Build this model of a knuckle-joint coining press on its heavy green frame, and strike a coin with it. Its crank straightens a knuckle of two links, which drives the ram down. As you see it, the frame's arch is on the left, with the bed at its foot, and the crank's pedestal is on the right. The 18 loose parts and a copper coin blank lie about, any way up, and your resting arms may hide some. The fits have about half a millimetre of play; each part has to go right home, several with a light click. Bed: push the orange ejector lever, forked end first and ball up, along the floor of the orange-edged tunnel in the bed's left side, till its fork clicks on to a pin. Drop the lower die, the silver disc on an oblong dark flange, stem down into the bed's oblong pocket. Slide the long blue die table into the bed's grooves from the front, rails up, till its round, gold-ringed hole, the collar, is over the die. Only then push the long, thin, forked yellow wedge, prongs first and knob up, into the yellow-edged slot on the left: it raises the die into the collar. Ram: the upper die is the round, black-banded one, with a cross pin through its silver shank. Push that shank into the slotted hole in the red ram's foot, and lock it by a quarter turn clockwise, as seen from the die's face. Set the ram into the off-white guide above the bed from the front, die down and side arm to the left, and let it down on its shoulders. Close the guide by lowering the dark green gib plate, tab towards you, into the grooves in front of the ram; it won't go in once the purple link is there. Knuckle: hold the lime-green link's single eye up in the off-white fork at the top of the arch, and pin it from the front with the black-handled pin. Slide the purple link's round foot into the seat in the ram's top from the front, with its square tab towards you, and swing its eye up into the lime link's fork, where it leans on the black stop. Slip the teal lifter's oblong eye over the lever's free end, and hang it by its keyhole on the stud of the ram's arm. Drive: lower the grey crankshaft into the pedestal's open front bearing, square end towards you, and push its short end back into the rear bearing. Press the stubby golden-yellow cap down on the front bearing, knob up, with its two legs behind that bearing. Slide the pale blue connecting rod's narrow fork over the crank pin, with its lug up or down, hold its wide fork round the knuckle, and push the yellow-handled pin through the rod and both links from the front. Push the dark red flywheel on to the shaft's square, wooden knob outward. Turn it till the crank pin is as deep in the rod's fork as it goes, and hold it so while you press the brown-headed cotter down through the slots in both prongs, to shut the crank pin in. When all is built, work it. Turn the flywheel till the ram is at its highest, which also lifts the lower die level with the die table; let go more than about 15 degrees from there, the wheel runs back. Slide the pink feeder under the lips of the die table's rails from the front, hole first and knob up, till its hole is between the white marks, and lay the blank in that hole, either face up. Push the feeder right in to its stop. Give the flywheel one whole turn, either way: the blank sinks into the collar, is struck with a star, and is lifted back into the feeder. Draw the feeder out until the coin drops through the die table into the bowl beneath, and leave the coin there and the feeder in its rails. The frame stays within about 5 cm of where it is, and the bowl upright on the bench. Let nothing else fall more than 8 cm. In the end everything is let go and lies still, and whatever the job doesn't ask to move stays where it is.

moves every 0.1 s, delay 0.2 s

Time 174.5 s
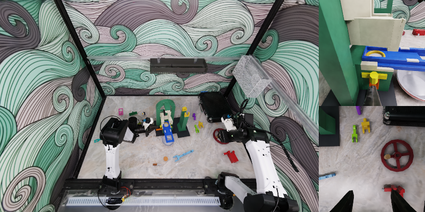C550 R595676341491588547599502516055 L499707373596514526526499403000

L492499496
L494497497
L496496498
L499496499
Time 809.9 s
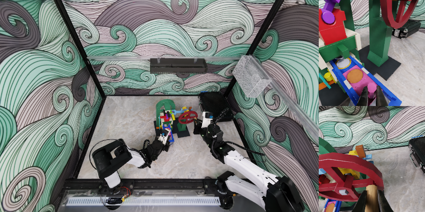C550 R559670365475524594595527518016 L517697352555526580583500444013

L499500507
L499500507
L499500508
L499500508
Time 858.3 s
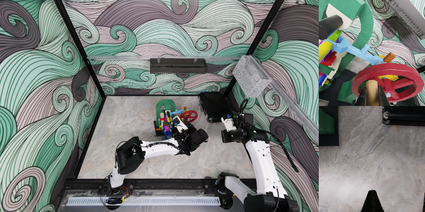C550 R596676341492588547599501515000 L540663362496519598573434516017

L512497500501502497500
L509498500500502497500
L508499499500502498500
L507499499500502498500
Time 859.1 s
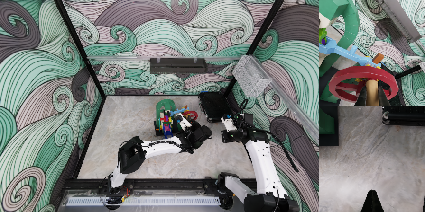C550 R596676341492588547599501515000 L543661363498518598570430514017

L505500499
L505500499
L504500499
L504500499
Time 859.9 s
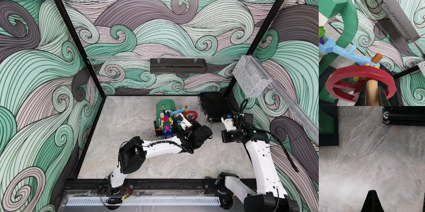C550 R596676341492588547599501515000 L544660363499517598569429513017

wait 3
L501500499500501501509
L501500498
L504500499
L504499500
L507498501
L509498502
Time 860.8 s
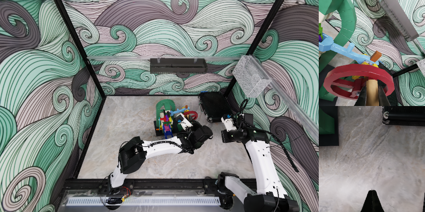C550 R596676341492588547599501515000 L546660363500518598569429513017

L510499502
L510500502
L509502502
L509503502
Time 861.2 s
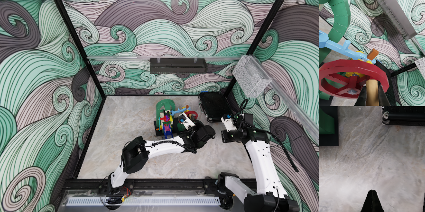C550 R596676341492588547599501515000 L550660363501518598569429512017

L509504502
L509505502
L508506502
L508507502
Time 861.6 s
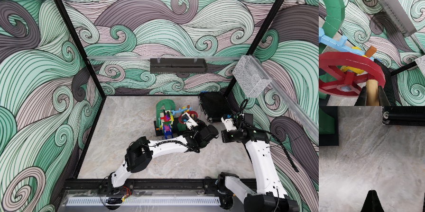C550 R596676341492588547599501515000 L553661364501518598570429512017

L508509502
L508511502
L508513501
L508514501
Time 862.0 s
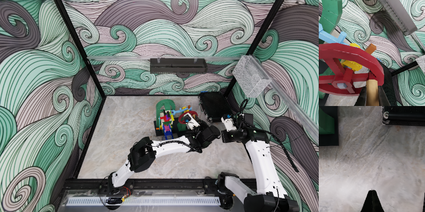C550 R596676341492588547599501515000 L556663364500517598570430513017

L506513501
L506514501
L502512502
L502514502
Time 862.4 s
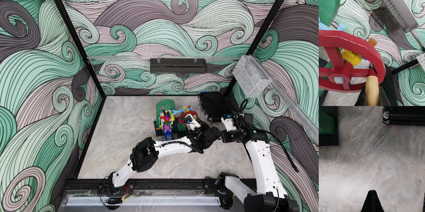C550 R596676341492588547599501515000 L558665364501517598570430512016

L501516502
L501519501
L500518501
L500518501
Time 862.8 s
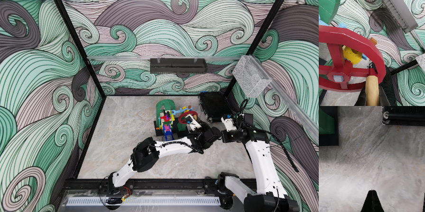C550 R596676341492588547599501515000 L558666365500516599569428512016

L499519501
L499519501
L499518501
L499518501
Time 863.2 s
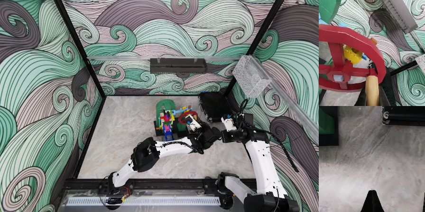C550 R596676341492588547599501515000 L558666365500516599568428512016

L499518501498500503500
L499517501498500504500
L498516501497500504500
L497513501498499505500
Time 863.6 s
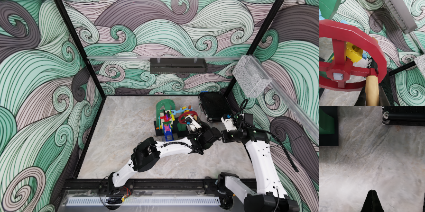C550 R596676341492588547599501515000 L559667365501516599566426511016

L495509501499498505500
L494506501499498504500
L494504501499498504500
L494504501499498504500
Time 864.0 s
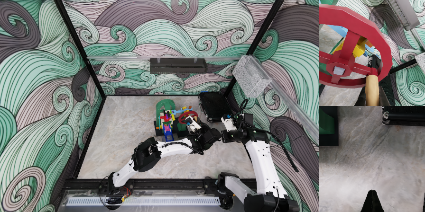C550 R596676341492588547599501515000 L560669365502517599566426511016

L495504500499498504500
L494503501500498504500
L494503501500498505500
L494503501500498504500
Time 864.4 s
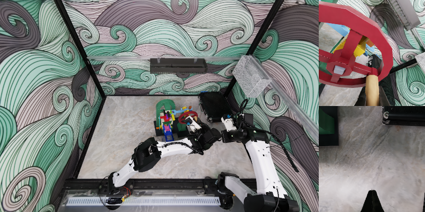C550 R596676341492588547599501515000 L560669365503518598566426511016

L494502501500498504500
L494502501500498504500
L494503501500498504500
L494502501500498504500
L496502501500499503500
L498502500500500501500
L498502500500500501524
L498501500500499501524
L499496501501499500514
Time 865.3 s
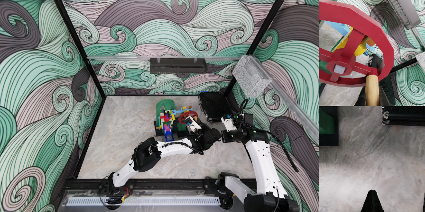C550 R596676341492588547599501515000 L560671364503519598568428512026

L500486502502499496500
L500484501503499495500
L500484501503499495500
L500484502502499495500
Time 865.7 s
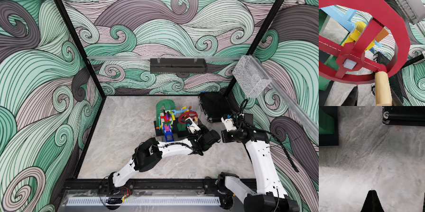C550 R596676341492588547599501515000 L559674364502520598571431513040

L500484501502499495500
L500485501502499495500
L500485501502499495500
L500485501502499495500
L500485501502499495500
L500486501502499496500
L500488501502499496500
L499491501502499497500
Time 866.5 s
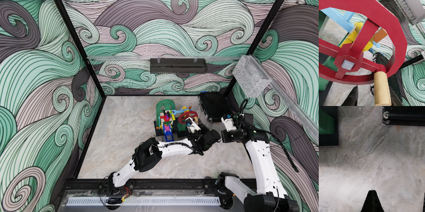C550 R596676341492588547599501515000 L560673364502520598570430513040

L499493501
L499494500
L499496500
L499497500
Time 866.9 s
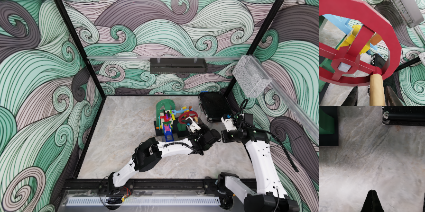C550 R596676341492588547599501515000 L560672365502518598568428512040

L499497500
L499497500
L499498500
hold
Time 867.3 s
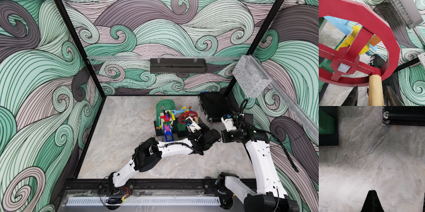C550 R596676341492588547599501515000 L560671365502518598568427512040

hold
L500503500
L500503500
L500503500
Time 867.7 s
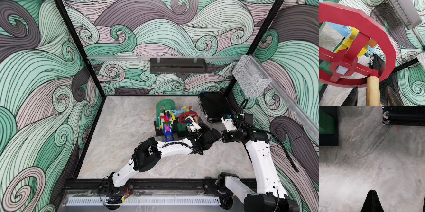C550 R596676341492588547599501515000 L559670365502518598568427512040

L500503500
L498504500
L496506501
L495507501
L496506500
L497503500
L497502500
L497502500
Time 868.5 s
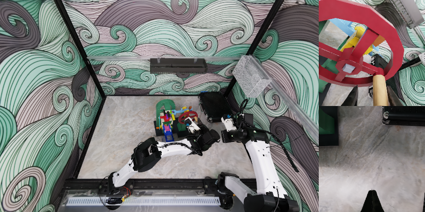C550 R596676341492588547599501515000 L558672364502518598569428512040

L497502500
L498503500
L498504501
L497505501
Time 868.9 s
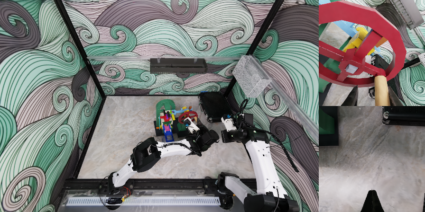C550 R596676341492588547599501515000 L558672364502517598568427512040

L497506501
L497506501
L497506501
L497506501
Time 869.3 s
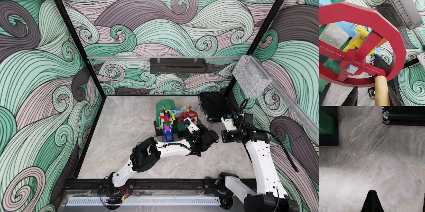C550 R596676341492588547599501515000 L558672364502517599567426511040

L497506501
L497506501
L498506501
L498506501
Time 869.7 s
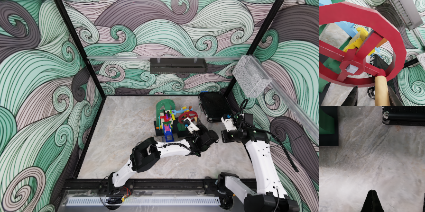C550 R596676341492588547599501515000 L558672364503517599567426511040

L498506501
L498506501
L498506501
L498506501
L498505501
L498505501
L498505501
L498504501
L498504501
L498504501
L498504501
L498503501
L498503501
L498502501
L498502501
L498502501
L499502500
L499501500
L499501501
L499501500
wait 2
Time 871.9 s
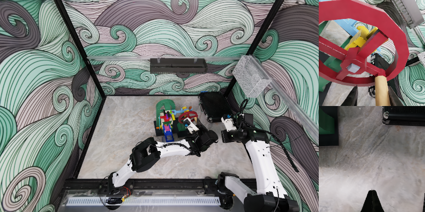C550 R596676341492588547599501515000 L558673364504518598567427511041

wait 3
L499502501
L499503501
L499504501
L499505500
L499505501
L499506501
L499506501
L499507501
L499507501
L499506501
L499506500
L499505501
L498505501
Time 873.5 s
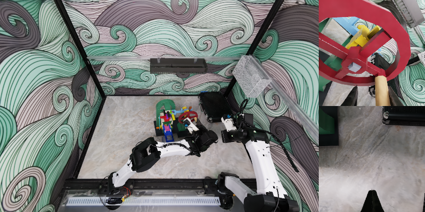C550 R596676341492588547599501515000 L558673364504518598567427511041

L498505501
L498505501
L499504501
L498503501
L499502501
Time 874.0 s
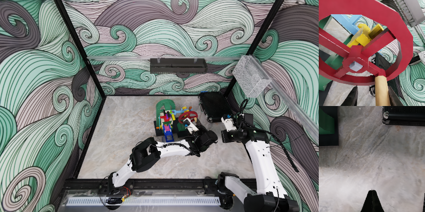C550 R596676341492588547599501515000 L558674364504519598568427511041

L499502501
L499501501
L499501501
L499501501
L499501501
L499501501
L499501501
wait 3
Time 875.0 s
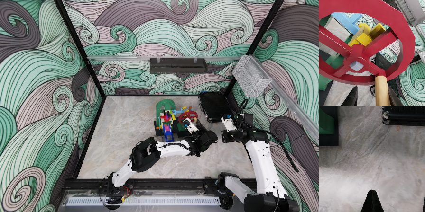C550 R596676341492588547599501515000 L558675364504519598568428511041

L499497500
L507494498500503495500
L514492494499505494500
L516491494499506493500
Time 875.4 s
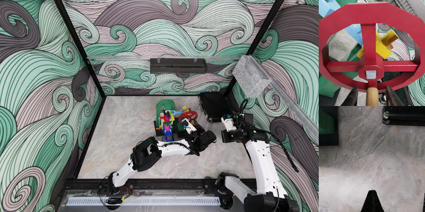C550 R596676341492588547599501515000 L553677366495517598572432515041

L515491495499506493500
L514492496499506494500
L513492496500505494500
L511491496500504495500
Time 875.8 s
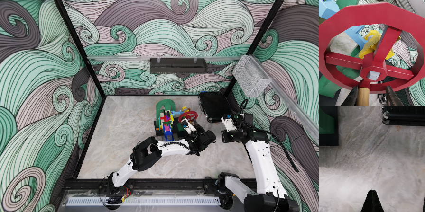C550 R596676341492588547599501515000 L553677366496518598571431515041

L509491496500503495500
L507493496501503496500
L505495496501502497500
L504496496
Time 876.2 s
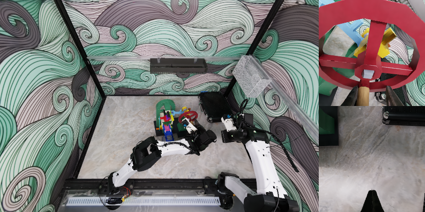C550 R596676341492588547599501515000 L555676366499519598569429514041

L503497497
L502498497
L502498497
L501498497
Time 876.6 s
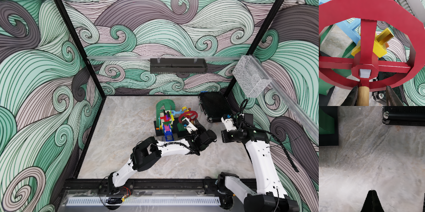C550 R596676341492588547599501515000 L555675366500518598568428513041

L501499497
hold
hold
hold
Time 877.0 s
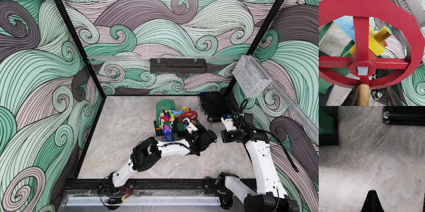C550 R596676341492588547599501515000 L556675365501518598567427513041

L501501498
L503502497
L502502498
L501503500
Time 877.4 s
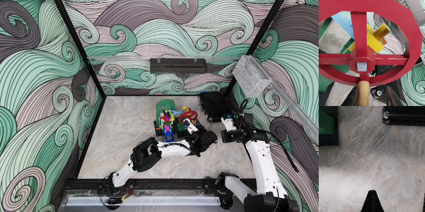C550 R596676341492588547599501515000 L557675364502518598567427511041

L501503501500498501495
L500503503500498501495
L500502504500497501494
L501500504500497500494
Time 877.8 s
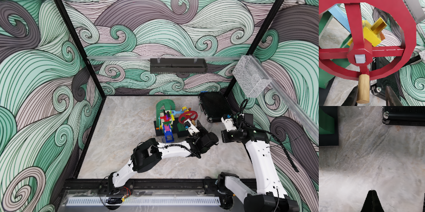C550 R596676341492588547599501515000 L558676362503518598568428511037

L502499504500498500494
L503498504500498499494
L503498505500498499494
L503495505501498499494
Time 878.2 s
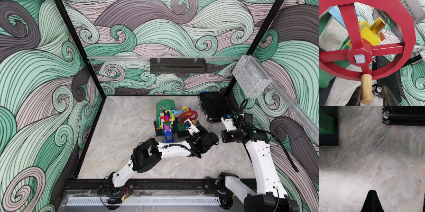C550 R596676341492588547599501515000 L558675362503519598569429511030

L504494505501498498494
L504493505501498498500
L504491505501498498500
L503491505501497498500
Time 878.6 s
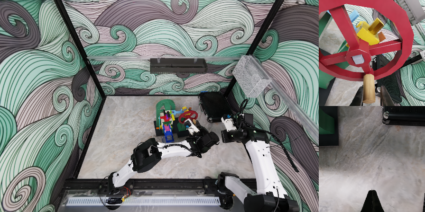C550 R596676341492588547599501515000 L558674362503519598569429511024

L503492505501497499500
L503491505501497498500
L502493505
L501496504
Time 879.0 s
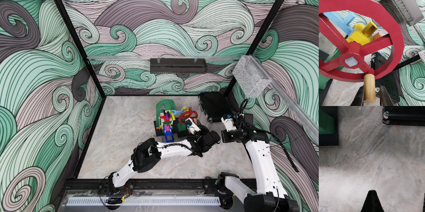C550 R596676341492588547599501515000 L559671363503519598569428511024

L500499504
L500499504
L500500504
L500499504
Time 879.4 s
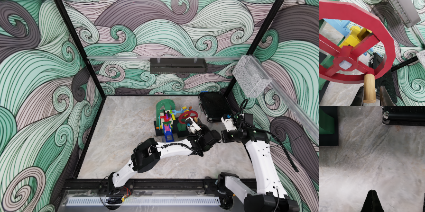C550 R596676341492588547599501515000 L560670363503518598568428511024

L500500504
L500500504
L500501504
L500501504
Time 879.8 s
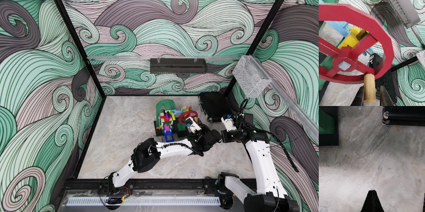C550 R596676341492588547599501515000 L560669363503518598568428511024

L500503504
L500508503
L500510503
L499509503
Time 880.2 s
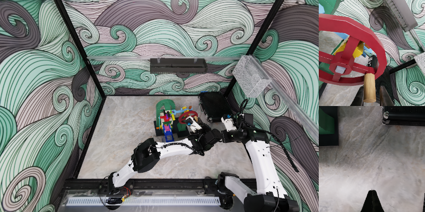C550 R596676341492588547599501515000 L560667363501517599567426512023

L496506504
L494504506500498503500
L492504506500497503500
L493504505500497503500
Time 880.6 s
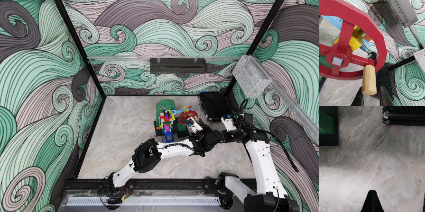C550 R596676341492588547599501515000 L562669362505518598566426511023

L494503504500498503500
L494503503500498503500
L494502503500498502500
L494502503
L495502503
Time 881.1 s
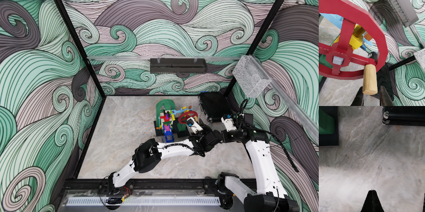C550 R596676341492588547599501515000 L562669362504518598567426511023

L496501502
L497501500
hold
hold
